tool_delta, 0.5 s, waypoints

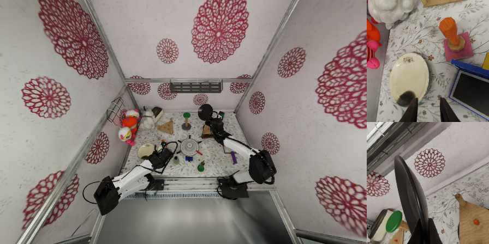R 214 631 572, -7 22 97, 82 56 -7, 6. L -214 794 339, -36 65 67, 86 51 -3, 28. Camera 897, 0 77 64, 100 1 0

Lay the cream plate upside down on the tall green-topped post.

R466576480482480594494 L426486530510489584499
